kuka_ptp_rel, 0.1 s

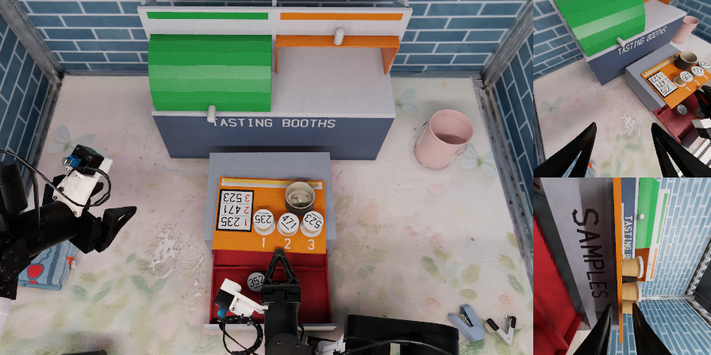R joints 81 114 29 85 80 -91, 212 -20 126, 100 2 0, 0 1 100, 27. L joints 7 57 62 -54 31 30, 268 250 259, 62 -44 -65, -58 -82 0, 71. Camera 2 -4 867, 45 1 -89, 1 -100 -1

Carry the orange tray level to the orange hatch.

R: PTP_REL {A1 -0.56, A2 0.27, A3 0.06, A4 0.23, A5 -0.58, A6 0.03}
R: GRIP(25.8)
L: GRIP(71.6)
